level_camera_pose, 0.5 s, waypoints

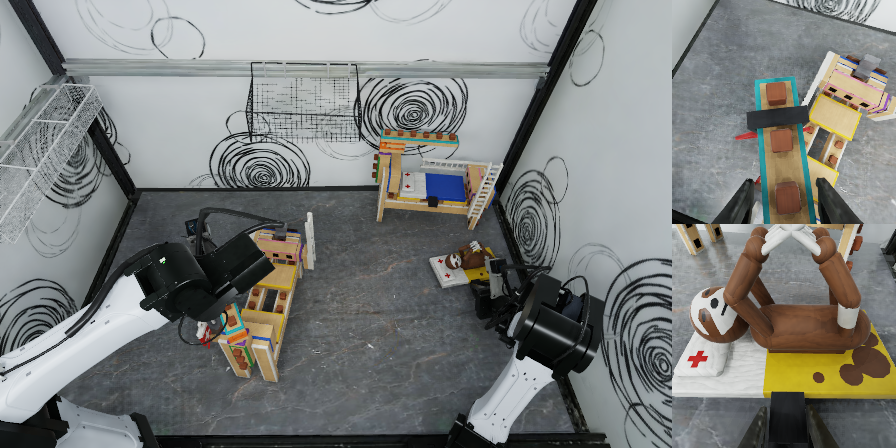R 382 876 518, -19 49 85, 98 1 22, 24. L -209 611 368, -21 76 61, 94 -1 33, 44. Camera 897, 1 77 64, 100 -1 0
R596719380481549585598501522024 L448653342479576561594499533044

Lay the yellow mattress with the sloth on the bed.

R585707375465548581592502539000
